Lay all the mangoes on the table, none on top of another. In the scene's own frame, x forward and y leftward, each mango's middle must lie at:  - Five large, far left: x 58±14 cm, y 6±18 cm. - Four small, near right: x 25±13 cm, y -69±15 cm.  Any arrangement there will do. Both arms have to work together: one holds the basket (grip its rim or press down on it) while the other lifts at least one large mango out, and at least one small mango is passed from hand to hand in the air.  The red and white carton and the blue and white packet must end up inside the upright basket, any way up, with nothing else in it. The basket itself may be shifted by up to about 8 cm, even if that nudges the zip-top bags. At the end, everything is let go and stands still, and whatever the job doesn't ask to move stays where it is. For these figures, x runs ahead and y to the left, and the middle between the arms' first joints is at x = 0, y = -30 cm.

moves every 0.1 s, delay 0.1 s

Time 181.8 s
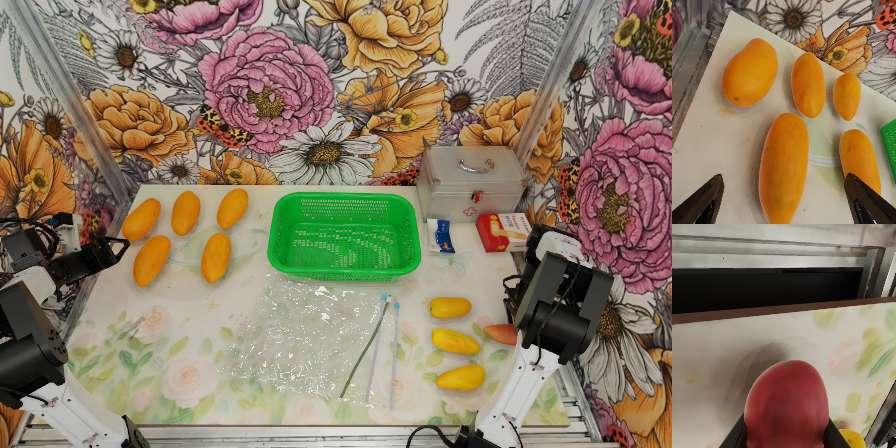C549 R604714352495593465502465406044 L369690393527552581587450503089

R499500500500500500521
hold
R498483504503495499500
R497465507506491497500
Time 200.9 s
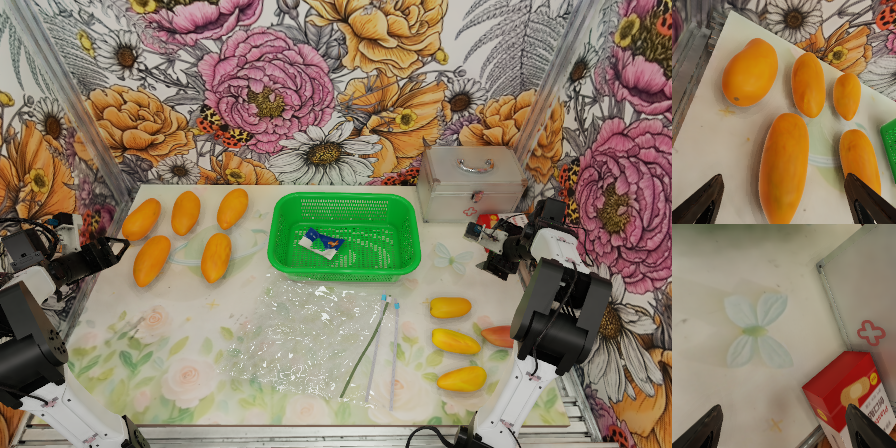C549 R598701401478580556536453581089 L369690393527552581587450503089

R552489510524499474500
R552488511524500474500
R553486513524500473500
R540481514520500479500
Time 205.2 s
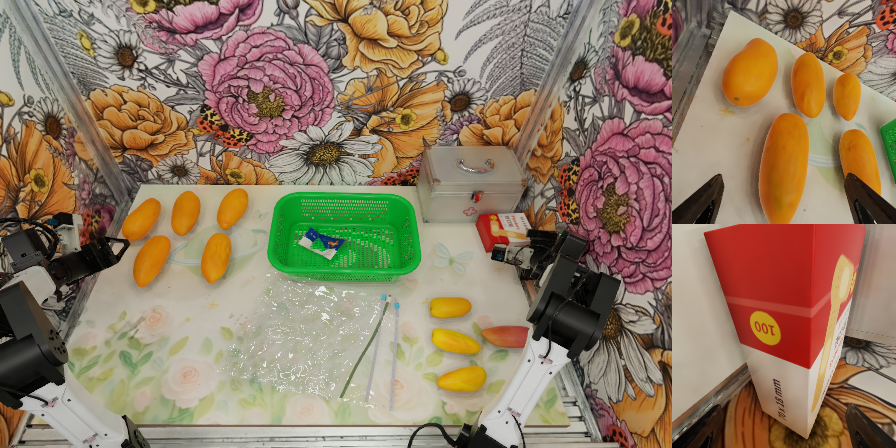C549 R631713416511554583505416554089 L369690393527552581587450503089

R497504506
R497504503
R497504501
R497503500
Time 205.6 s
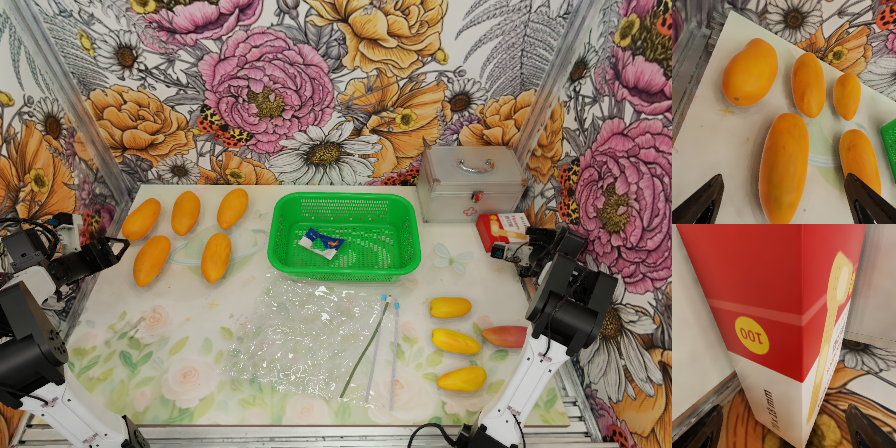C549 R631713418512553584504415553089 L369690393527552581587450503089

R496504500
R496504500
R497503500
R497503500
R497503500
R498502500
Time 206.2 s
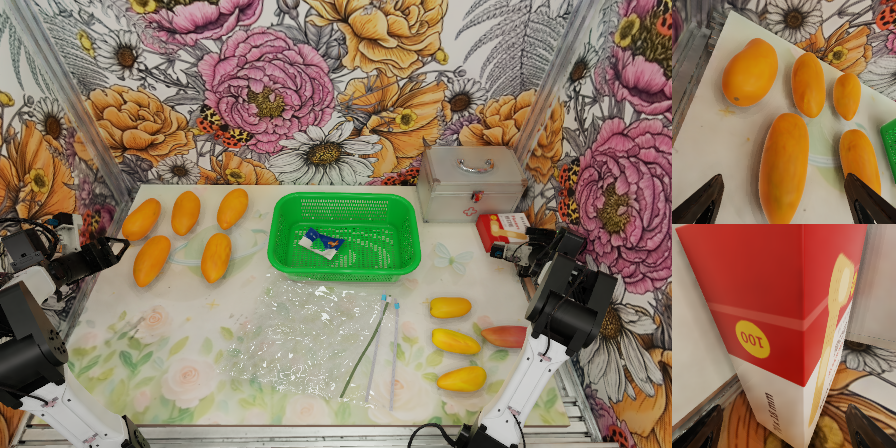C549 R631714418511554583505416554089 L369690393527552581587450503089

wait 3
R499501502
R499501505
R499501507
R499501507
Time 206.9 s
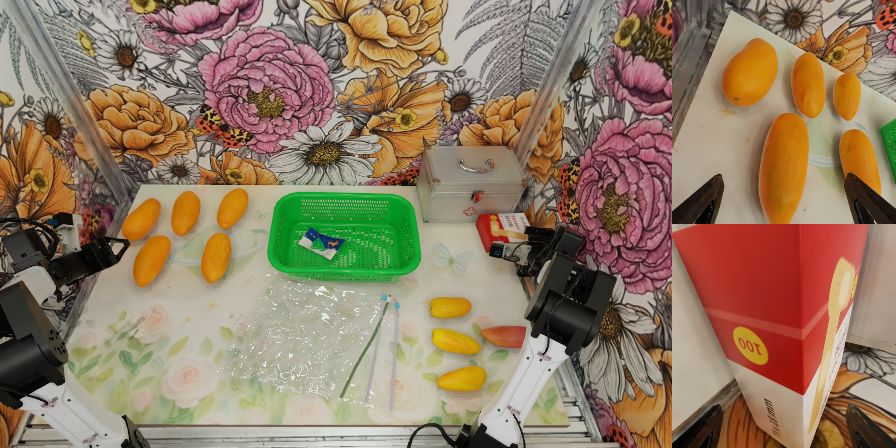C549 R631714419511554583505416554089 L369690393527552581587450503089

R499501507
R500501506
R500501507
R500501507
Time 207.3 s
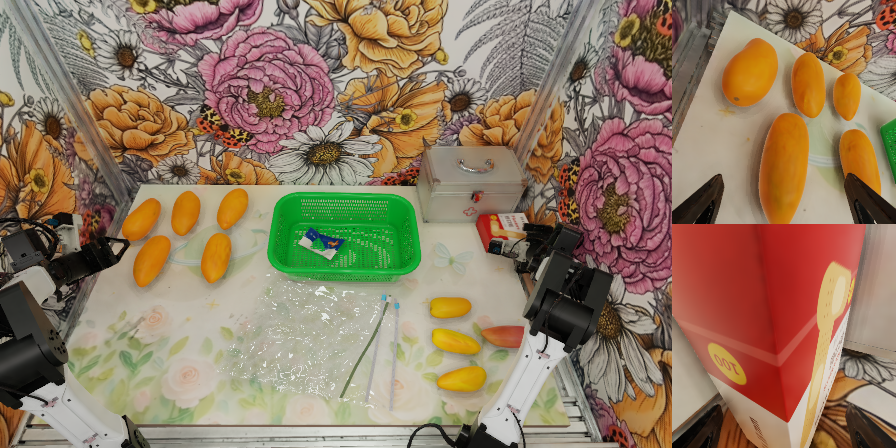C549 R631714421511554583505416554089 L369690393527552581587450503089

R500501507
R500500508
R500500505
R500500502
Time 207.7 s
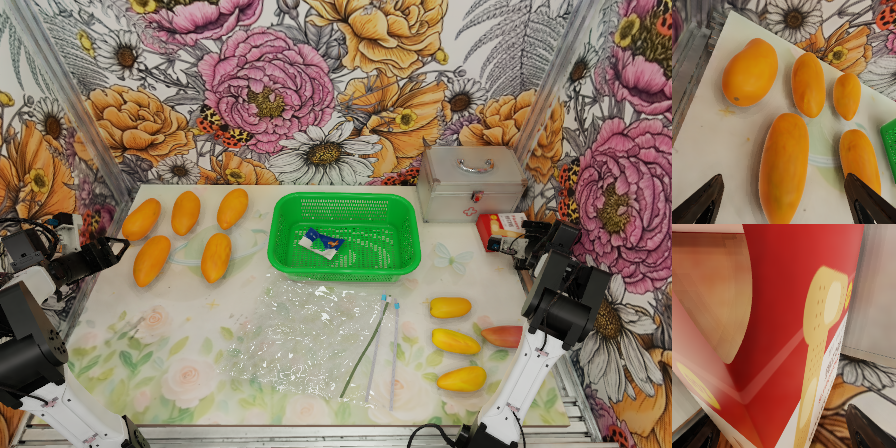C549 R630714424511554583505416554089 L369690393527552581587450503089

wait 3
R501499499
R501498499
R501495499502501499500
R501492498504501499500
R501490498507501499493
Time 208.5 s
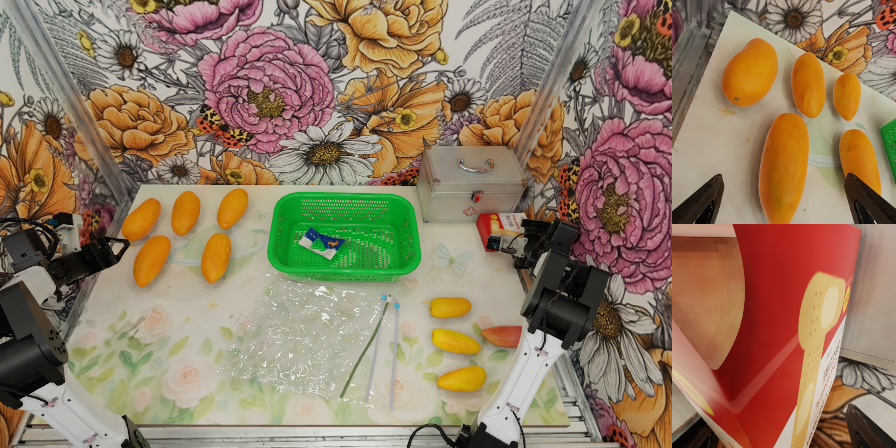C549 R630714424511554583506416554089 L369690393527552581587450503089

R501488497509500498493
R501485495513500498486
R500482493516499497486
R498480493518499497486
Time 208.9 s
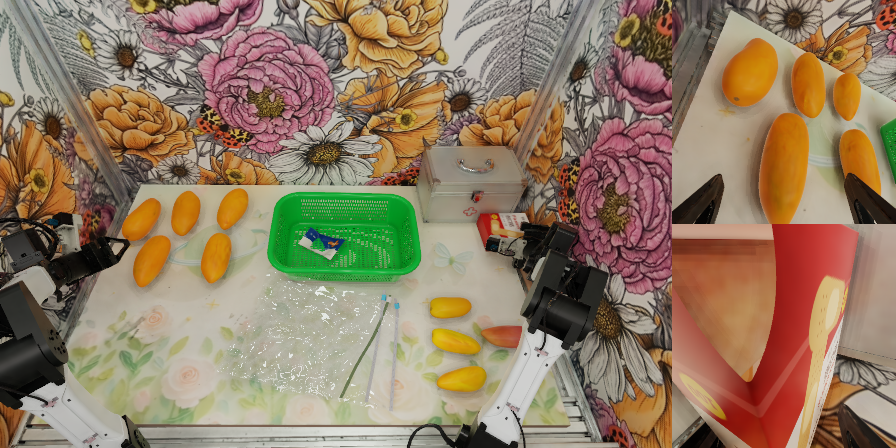C549 R630714424513549586506413549075 L369690393527552581587450503089

R498477493518498497486
R499478495515498498486
R500479498513498498486
R501478500511498497486
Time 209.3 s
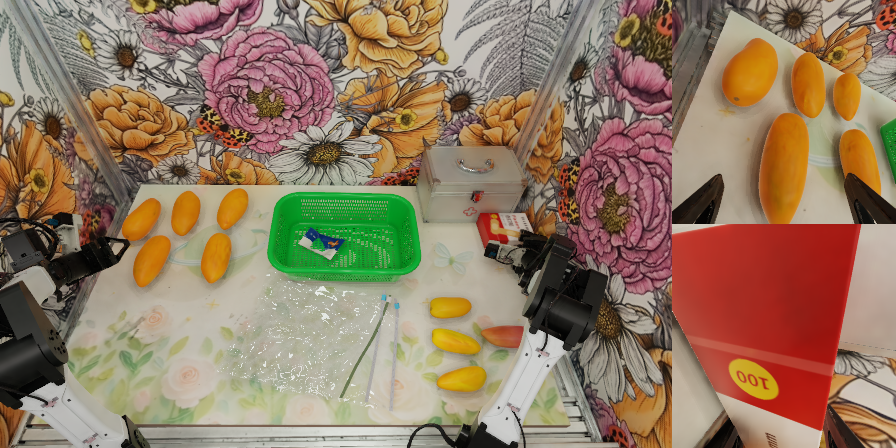C549 R629714422513540591506408540054 L369690393527552581587450503089

R501479500510498497486
R501481500508498497486
R501482500507498497486
R501482500507498497486
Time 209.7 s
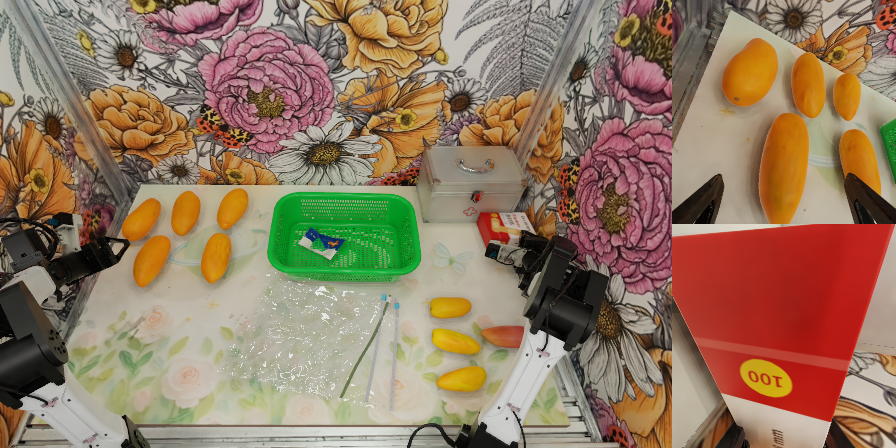C549 R630713421513537592505407537046 L369690393527552581587450503089

R501483500506499497486
R500485501505499498493
R500487501504499498493
R500489501503500499493
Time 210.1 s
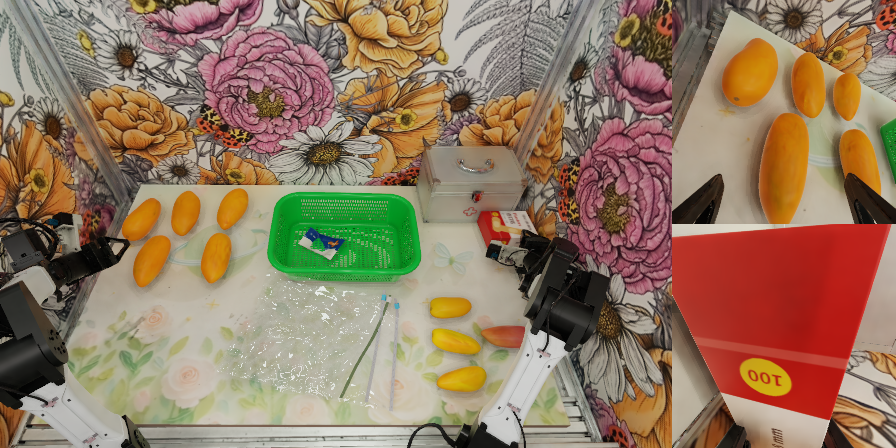C549 R630711421512533594504406533045 L369690393527552581587450503089

R501491501
R501492501
R501493500
R501494500
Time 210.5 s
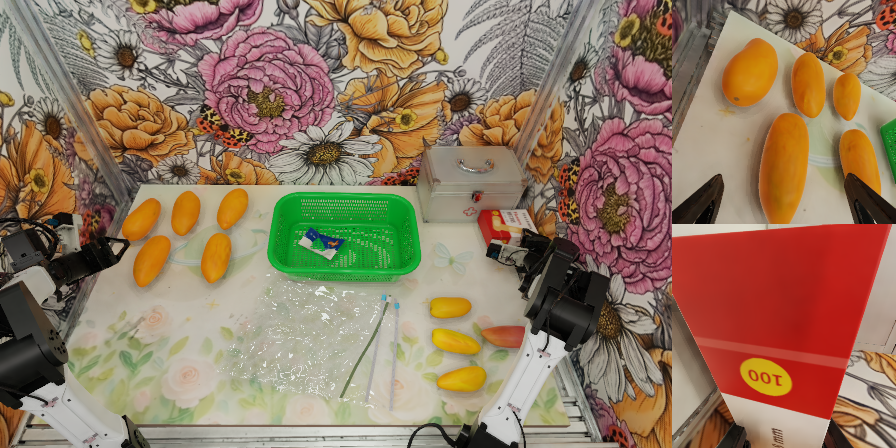C549 R630711421512532594504405532045 L369690393527552581587450503089

R501494500
R501496500
hold
hold
